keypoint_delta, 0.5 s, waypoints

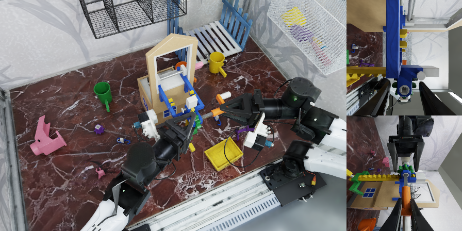R 138 574 362, -100 0 -2, 0 -100 -1, 17. L 46 573 321, 66 0 75, 0 -100 0, 57. Camera 857, 0 86 51, 100 0 0

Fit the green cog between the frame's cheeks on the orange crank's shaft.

R489500494500483501500517502 L501499499502506499502497499
